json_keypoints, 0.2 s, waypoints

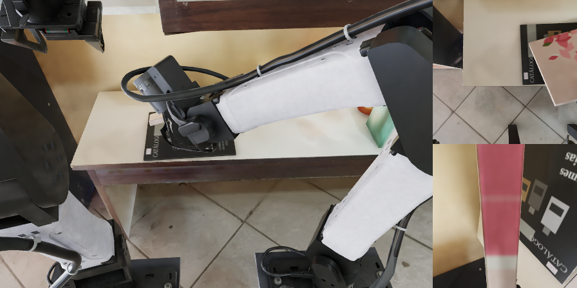R 299 73 141, 80 17 -58, -55 -19 -81, 11. L 272 223 319, 47 -1 -88, -2 -100 0, 85. Camera -176 14 550, 69 -3 -72, -5 -100 -1
{"right": {"points": [203.6, 51.8, 210.7, 307.7, 75.7, 153.8, 290.5, 69.7, 128.4]}, "left": {"points": [214.9, 223.5, 424.5, 270.9, 170.2, 318.8, 272.8, 275.1, 319.0]}}

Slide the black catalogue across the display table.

{"right": {"points": [201.6, 20.3, 221.6, 300.5, 39.5, 155.7, 288.5, 36.6, 139.9]}, "left": {"points": [214.9, 223.5, 424.6, 270.9, 170.7, 318.9, 272.8, 274.5, 319.0]}}
